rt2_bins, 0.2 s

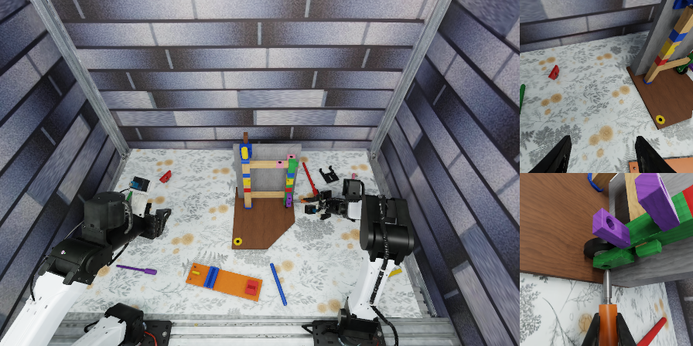R 431 -232 41, 47 74 -47, 70 0 71, 16. L 258 226 262, 79 -25 -57, -30 -95 0, 60. Camera -122 -53 875, 64 0 -77, 0 -100 0

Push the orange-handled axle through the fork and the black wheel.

0 129 129 128 128 129 128 255 128 128 128 128 128 128 89
